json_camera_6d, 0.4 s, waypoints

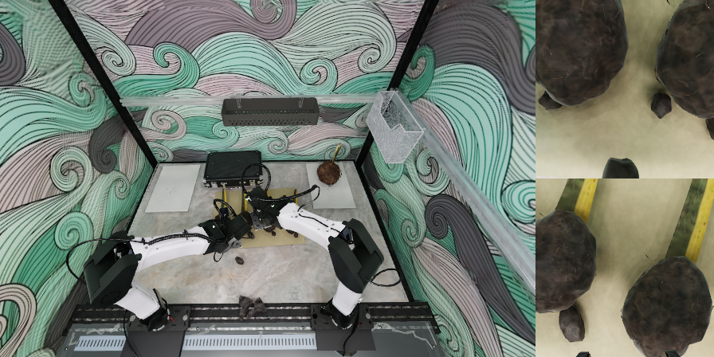R -21 157 867, -17 22 96, 93 -29 23, 37. L -151 231 860, -6 17 98, 99 -12 8, 20. Camera 880, -1 -65 -76
{"right": {"position": [-0.021, 0.157, 0.867], "rotation": [-0.326, -0.932, 0.158, 0.929, -0.285, 0.235], "gripper": 0.037}, "left": {"position": [-0.151, 0.231, 0.860], "rotation": [-0.133, -0.978, 0.158, 0.989, -0.122, 0.078], "gripper": 0.020}}

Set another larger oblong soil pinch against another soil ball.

{"right": {"position": [0.026, 0.111, 0.897], "rotation": [-0.083, -0.980, 0.183, 0.996, -0.075, 0.052], "gripper": 0.038}, "left": {"position": [-0.164, 0.233, 0.876], "rotation": [-0.191, -0.971, 0.143, 0.975, -0.171, 0.140], "gripper": 0.014}}
